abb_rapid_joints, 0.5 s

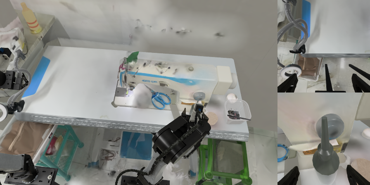R joints -44 105 27 57 -36 -11, 352 -455 44, 95 -10 -28, -11 -99 -2, 81. L joints 13 77 99 -83 7 11, 278 296 279, 49 0 -87, 1 -100 1, 93. Camera -164 -241 931, 56 6 -83, 10 -99 0
T_ROB_R: MoveAbsJ [-44.4,104.6,27.2,56.9,-36.4,-11.3], vmax, fine, tool0;
T_ROB_R: g_MoveTo 81.0;
T_ROB_L: MoveAbsJ [13.2,76.9,98.7,-83.0,6.6,11.0], vmax, fine, tool0;
T_ROB_L: g_MoveTo 93.2;

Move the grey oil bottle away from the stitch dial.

T_ROB_R: MoveAbsJ [-42.7,106.3,30.6,56.9,-33.1,-10.2], vmax, fine, tool0;
T_ROB_R: g_MoveTo 76.2;
